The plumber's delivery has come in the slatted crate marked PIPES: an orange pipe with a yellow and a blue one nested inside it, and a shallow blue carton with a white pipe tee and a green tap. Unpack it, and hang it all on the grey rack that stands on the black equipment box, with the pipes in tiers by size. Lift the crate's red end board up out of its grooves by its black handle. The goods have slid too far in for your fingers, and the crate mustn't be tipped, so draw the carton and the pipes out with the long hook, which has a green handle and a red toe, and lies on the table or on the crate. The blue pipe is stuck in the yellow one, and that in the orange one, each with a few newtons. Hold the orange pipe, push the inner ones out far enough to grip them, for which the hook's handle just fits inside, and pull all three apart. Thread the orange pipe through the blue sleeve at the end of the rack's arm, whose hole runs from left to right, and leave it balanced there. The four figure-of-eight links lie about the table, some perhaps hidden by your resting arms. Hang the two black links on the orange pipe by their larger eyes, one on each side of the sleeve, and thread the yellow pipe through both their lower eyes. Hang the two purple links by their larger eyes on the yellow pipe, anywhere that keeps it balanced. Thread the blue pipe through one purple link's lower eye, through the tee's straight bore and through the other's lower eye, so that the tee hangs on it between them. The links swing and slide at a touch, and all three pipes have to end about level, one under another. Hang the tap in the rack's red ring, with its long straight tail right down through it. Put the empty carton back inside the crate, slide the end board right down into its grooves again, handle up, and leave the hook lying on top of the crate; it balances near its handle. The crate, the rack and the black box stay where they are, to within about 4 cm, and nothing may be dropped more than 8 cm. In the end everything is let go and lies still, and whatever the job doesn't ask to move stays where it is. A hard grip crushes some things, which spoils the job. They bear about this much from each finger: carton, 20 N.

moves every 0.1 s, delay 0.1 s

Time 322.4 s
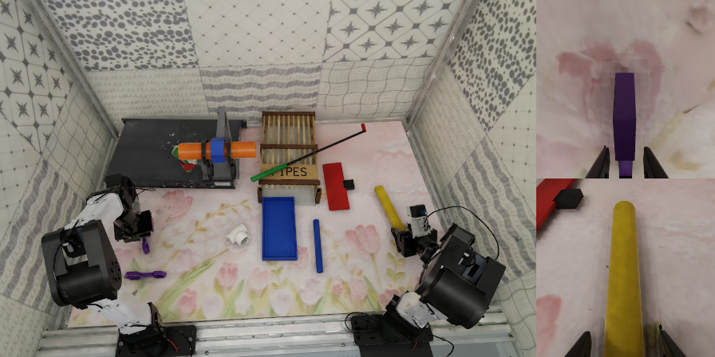C555 R595726358478558578596500527053 L401726355495600506596503529027

R502507503498501498500 L500509498
R503505502498502498500 L500507498
R504503502498502498500 L500505498
R503503502 L500504498
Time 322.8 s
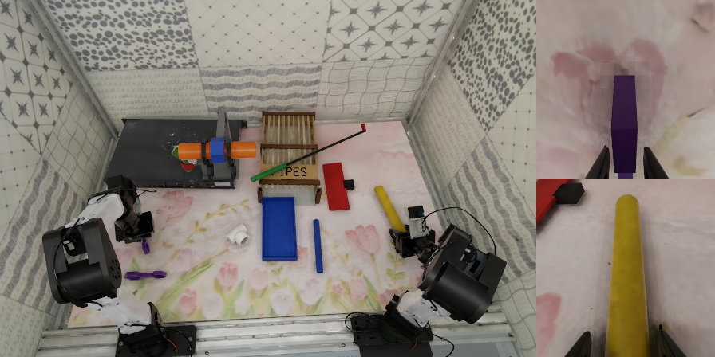C555 R595728359477558578596501527053 L401728355495600505596503529027

R503502502 L500504497
R503502502 L500504497
R503502502 L501504497
R503501502 L500502499
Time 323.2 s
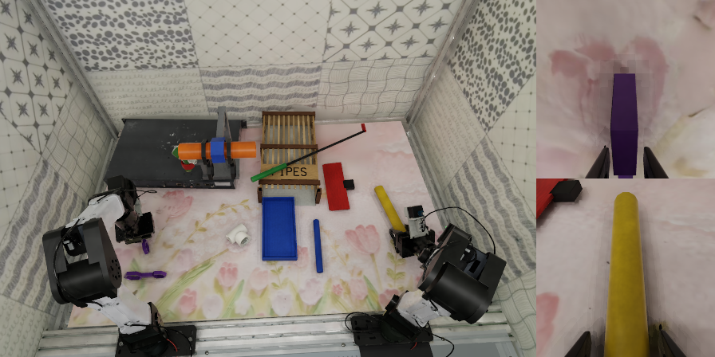C555 R595728359478559578596500527053 L402728355495600505596503529027

R502500502
R502499502
R501498502
R501498502
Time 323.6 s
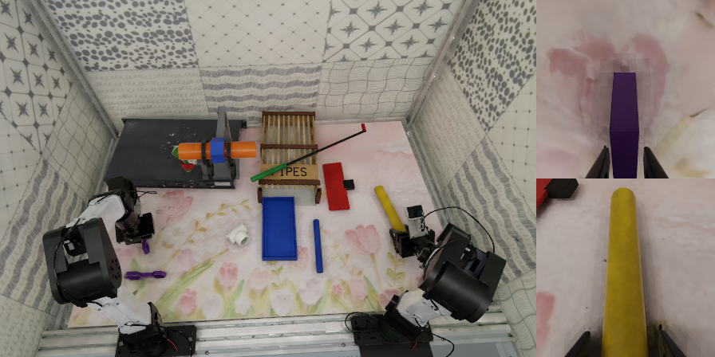C555 R595729359480560577597500526053 L402729355495600505596504529027

R501498502
R501498502
R501498501
hold
hold
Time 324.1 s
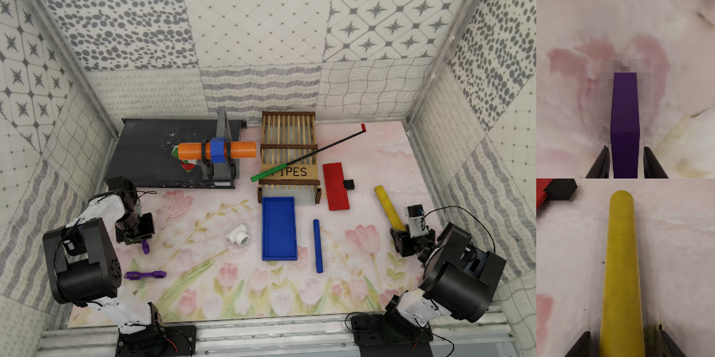C555 R596729359480560577597499526053 L402729355495600505596504529027

hold
R499500500501499500460 L500500500500500500473
R499500500501499500460 L500500500500500500473
R499500500500499500465 L500500500500500500490
R499500500500500500471 L500500500500500499492
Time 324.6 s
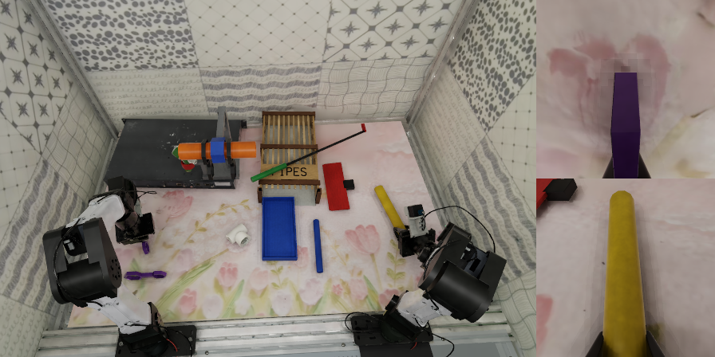C555 R596729359480560577597499526030 L401729355495600505596504529009

R499500500500500500471 L500500500500500499492
R499500500500500500471 L500500500500500500492
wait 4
R496495495497500503490 L502492495497500499492
R492491491494500506490 L503483490495500498492
R494474494497499504490 L502469496498500499492
